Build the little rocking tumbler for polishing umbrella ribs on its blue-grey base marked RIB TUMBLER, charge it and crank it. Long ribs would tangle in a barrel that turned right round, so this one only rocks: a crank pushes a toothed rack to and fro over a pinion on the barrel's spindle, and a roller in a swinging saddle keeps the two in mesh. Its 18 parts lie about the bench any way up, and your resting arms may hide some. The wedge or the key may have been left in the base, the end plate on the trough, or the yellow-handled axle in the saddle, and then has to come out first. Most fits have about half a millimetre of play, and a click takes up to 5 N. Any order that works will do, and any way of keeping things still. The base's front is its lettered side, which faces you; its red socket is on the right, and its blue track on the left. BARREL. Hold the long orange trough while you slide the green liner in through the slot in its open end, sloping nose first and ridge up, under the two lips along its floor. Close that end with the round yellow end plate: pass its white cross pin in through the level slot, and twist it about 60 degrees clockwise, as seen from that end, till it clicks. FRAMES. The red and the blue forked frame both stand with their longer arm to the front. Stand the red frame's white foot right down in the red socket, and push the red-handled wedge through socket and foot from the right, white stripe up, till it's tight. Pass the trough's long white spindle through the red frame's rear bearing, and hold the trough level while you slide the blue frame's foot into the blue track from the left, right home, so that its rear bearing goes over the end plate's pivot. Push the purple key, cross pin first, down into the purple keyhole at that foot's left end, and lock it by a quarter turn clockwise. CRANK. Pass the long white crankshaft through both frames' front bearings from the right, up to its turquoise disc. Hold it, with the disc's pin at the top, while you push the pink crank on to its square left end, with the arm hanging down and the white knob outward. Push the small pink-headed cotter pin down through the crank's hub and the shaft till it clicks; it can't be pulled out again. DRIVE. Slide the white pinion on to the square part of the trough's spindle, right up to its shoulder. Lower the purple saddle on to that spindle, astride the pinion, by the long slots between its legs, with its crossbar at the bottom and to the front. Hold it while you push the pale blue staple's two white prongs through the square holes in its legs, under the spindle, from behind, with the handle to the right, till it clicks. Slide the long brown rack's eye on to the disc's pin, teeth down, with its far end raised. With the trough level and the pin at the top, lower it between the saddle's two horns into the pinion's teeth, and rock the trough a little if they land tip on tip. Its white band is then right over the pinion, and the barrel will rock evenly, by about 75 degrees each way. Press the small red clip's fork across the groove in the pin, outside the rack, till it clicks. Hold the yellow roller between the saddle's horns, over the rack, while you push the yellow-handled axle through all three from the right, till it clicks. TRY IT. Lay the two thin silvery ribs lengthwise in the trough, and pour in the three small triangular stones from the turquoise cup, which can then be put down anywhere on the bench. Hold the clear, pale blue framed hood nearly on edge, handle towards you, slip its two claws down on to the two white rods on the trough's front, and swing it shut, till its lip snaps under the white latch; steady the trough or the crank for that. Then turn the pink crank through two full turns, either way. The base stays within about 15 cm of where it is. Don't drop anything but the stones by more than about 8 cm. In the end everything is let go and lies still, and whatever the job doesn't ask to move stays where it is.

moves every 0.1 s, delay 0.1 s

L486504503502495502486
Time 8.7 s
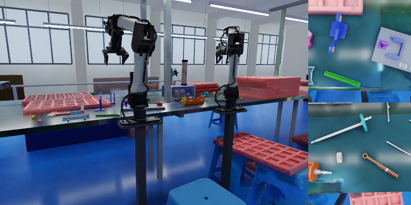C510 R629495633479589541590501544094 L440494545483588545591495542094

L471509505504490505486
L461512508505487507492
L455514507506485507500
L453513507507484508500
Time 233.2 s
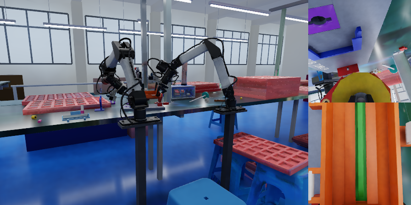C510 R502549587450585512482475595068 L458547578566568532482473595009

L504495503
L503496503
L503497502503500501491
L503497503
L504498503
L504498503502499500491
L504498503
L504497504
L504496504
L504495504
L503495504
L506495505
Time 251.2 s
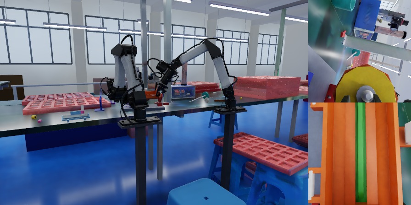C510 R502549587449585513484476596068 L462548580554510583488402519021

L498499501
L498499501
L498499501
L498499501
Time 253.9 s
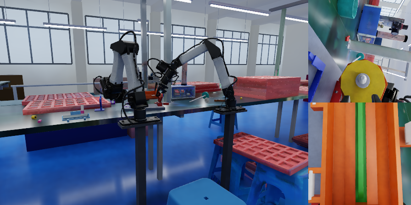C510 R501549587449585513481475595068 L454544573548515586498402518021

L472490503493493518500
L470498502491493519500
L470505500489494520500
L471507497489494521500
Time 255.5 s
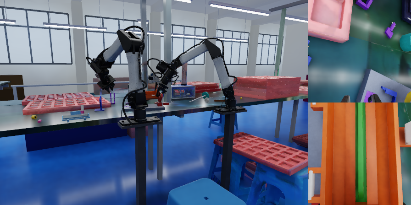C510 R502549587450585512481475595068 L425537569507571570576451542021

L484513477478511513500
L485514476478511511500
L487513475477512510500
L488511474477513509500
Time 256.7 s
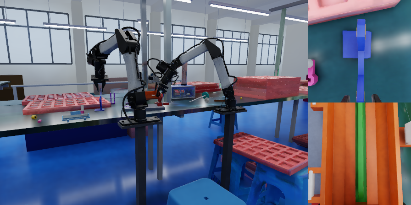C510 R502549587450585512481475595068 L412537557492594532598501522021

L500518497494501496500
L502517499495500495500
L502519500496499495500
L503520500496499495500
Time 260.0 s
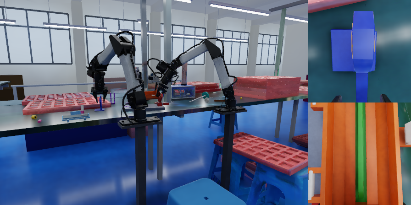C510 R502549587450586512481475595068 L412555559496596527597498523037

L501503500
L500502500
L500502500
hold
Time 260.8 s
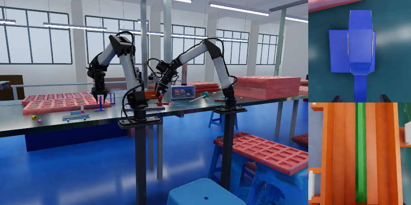C510 R502549587450586512481475595068 L412556559496596527597498523037

L500500500500500499463
L500500500500500499484
L500500500500500499491
L500500500500500499491
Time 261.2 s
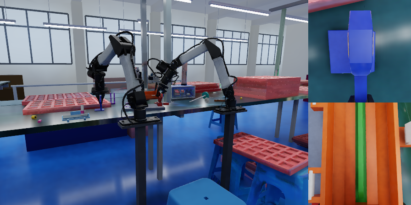C510 R502549587450586512481475595068 L412556560496596527597498523010

L500500500500500499491
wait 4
R499499500500500501490 L503493498499500498491
R498498500500499502490 L505486495498500497491
R498498500 L504474496498499498491
R498498500500498503490 L504463497
R498498500500498503490 L515462503501499501491
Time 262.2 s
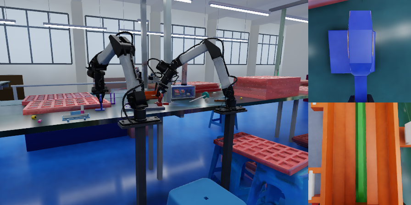C510 R502549587450586512481475595068 L412553559499597525597496523010

R498498500500498503490 L529466507
R498498500500498503490 L538471507
R498498500500497504490 L543471506503500503491
R498498500500497504490 L544473502503499504491
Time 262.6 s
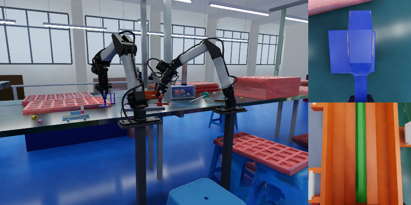C510 R502549586449585512481475595068 L421548564500597525598494520010

R498498500500497504490 L544477499502498504491
R497499501500498503490 L543477500502498504491
R497499501501498503490 L542478500503498504491
R498499501 L542479497503498504491
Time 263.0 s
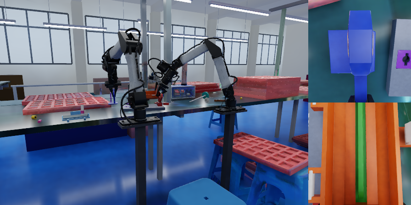C510 R501549586447584511480475595068 L436545566502597526598494517010

R500500501 L540481497503499504491
R500500501500500500490 L536483497504499504491
L529485496504498504491
R501500501 L518487495504497504491
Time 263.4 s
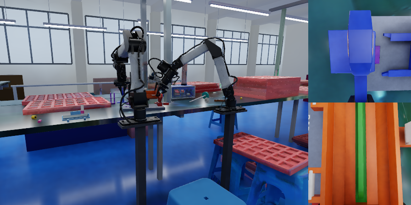C510 R501549586446583511480475595068 L450544566503597526599493513010

L508492497505497505491
L502497498505497505491
L500500500506498505491
L499495503507499506491
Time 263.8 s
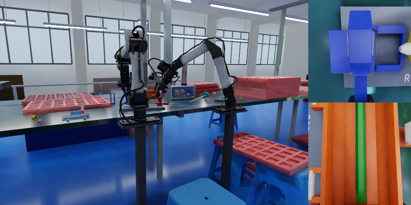C510 R501549586446583511480475595068 L454547564504597523599492514010

L497492505507499506491
L497492504507499506491
L497494503506499506491
L497496501505499505491
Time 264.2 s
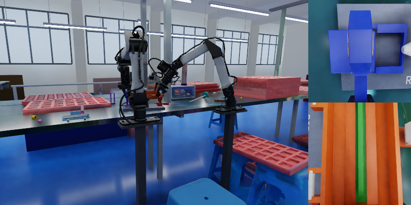C510 R501549586446583511480475595068 L454549564504597524599493514010

L497496501505499505491
L497494502506499505491
L497493503506499505491
L497492503506499505491
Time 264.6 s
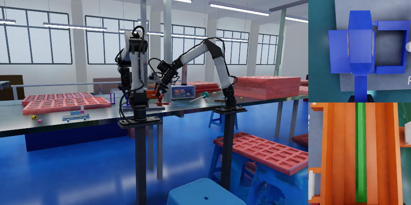C510 R501549586446583511480475595068 L454550564504597524599493513010

L496492503505499505491
L496492503505499505491
L497492503505499505491
L497491502505499505491
L497490503504499504491
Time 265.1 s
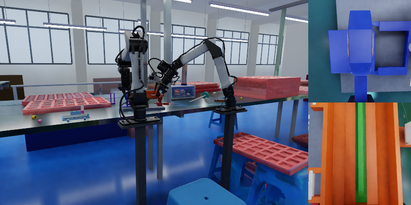C510 R501549587446583511480475595068 L454550564502597525599495513010

L497492503503499502491
L498496502
hold
hold
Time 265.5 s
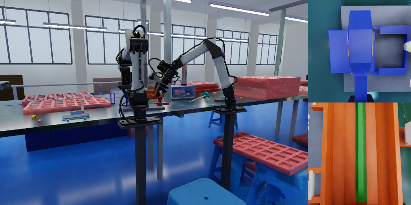C510 R502549587446584511480475595068 L453548565499596528599497514010

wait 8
R499500501500501500490
R499500501500502500490
hold
hold
hold
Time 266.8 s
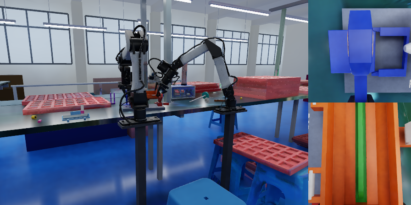C510 R502549587446584511480475595068 L453547565499596528599497514010

hold
hold
hold
hold
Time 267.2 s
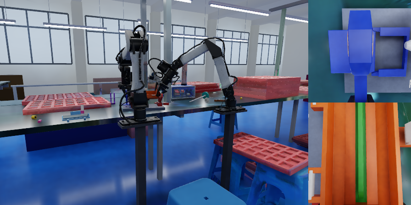C510 R502549587446584511481476595068 L453547565499596528599497514010

hold
hold
hold
hold
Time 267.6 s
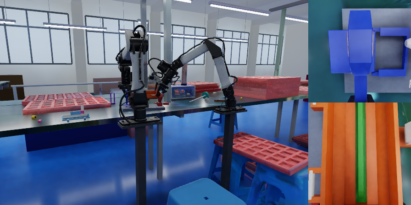C510 R502549587446584511481475595068 L453547565499596528599497514010

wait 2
L501502500
L502504501501501500491
L502505501
L502506500
L502507500
L502508500
L502509500
L501510500
L502511500
L502511500
L502512500
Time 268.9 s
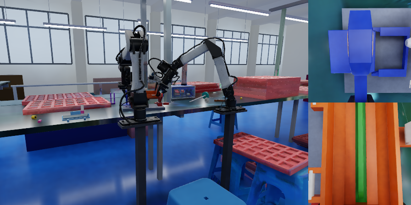C510 R502549587446584511481475595068 L453548565499596528599497514010

L502512500
L502513500
L502513500
L502514499
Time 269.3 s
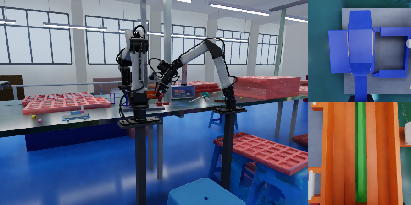C510 R502549587446584511481475595068 L453548565499596529599497514010

L503514498
L503514498
L502512499
L502510500
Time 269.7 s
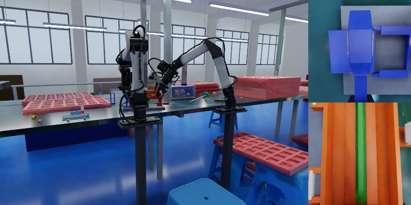C510 R502549587446584511481475595068 L454549564499596528599497514010

L502510500
L502510500
L502508500
L501505501
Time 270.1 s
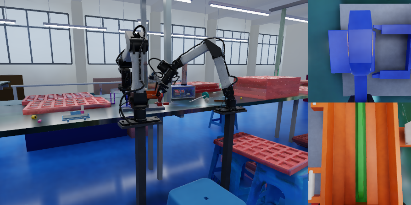C510 R502549587446584511481475595068 L454551564499596528599497514010

L501503501
L500500500
L500500500500500500491
hold
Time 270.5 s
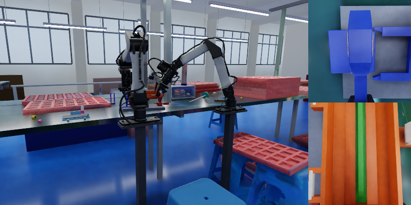C510 R502549587446584511481475595068 L453551565499595530599497514010

hold
L504500499498501498491
L507499499497501497491
L510499499495502496491
L511499499495502495491
L512499500495501496491
L513498502497501497491
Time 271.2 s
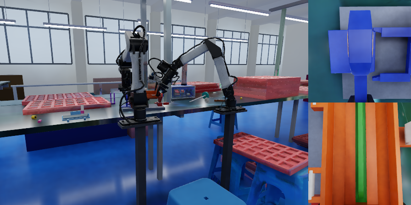C510 R501549587446584511481475595068 L454551565499596529599497514010

L516498502497501497491
L517498503498501496491
L518498503498501496491
L521499503498502495491
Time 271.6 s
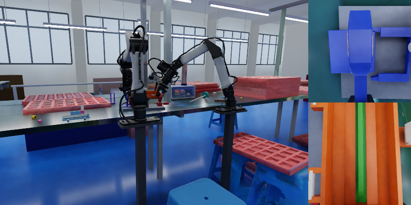C510 R501549587446584511481475595068 L454551565497596527599499515010

L523499504499502495491
L524499504499503494491
L526499504499504493491
L528499504500505493491
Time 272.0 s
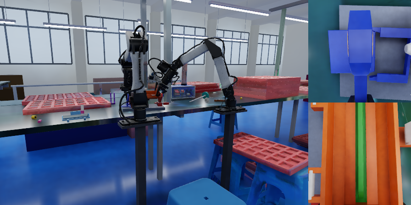C510 R501549587446584511481475595068 L455551565494596526598501518010

L529499505500505492491
L531499505500506492491
L533499505500507491491
L535499506501507490491
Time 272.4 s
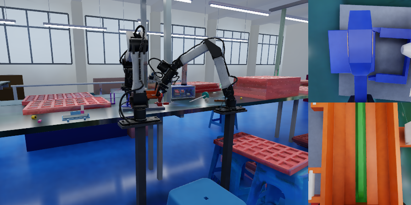C510 R501549587446584511481475595068 L456551565491596525598504520010

L537499506501508489491
L539500506501509488491
L540500506501510487491
L541500506502511485491
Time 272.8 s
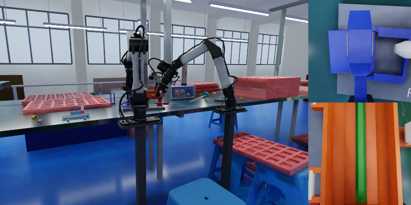C510 R501549587446584511481475595068 L457551565489596524598506521010

L542500507502511484491
L544499507502512482491
L546499507502513482491
L545499508503513482491
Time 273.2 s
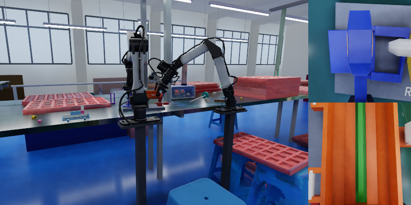C510 R501549587446584511481475595068 L458551565490596524598505520010

L543500508503513482491
L543499508503512482491
L543499508503512482491
L543499508503512482491
L543499508503512482491
L543500508503512482491
L543500508503512482491
L540500507502512483491
L537500506502512484491
L534500505502512484491
L532500504502512485491
L529500504502512485491
L526500503502512486491
L524500503502512487491
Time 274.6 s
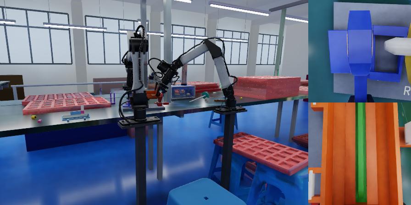C510 R501549587446584511481475595068 L458551565490597524598505520010

L524500503502511487491
L521500502501510488491
L519499501501509489491
L516499501501509490491
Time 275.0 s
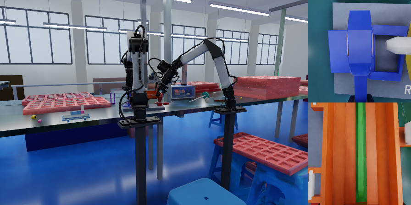C510 R501549587446584511481475595068 L458551565492597525598504518010

L516499501501508490491
L513499500501507491491
L510499499501506492491
L508499499501504493491
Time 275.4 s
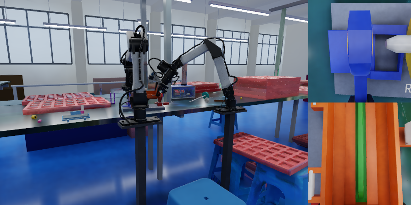C510 R501549587446584511481475595068 L458551565494597525599502515010

L508499499501504493491
L511499500501503494491
L514499500501503494491
L515499501500502494491
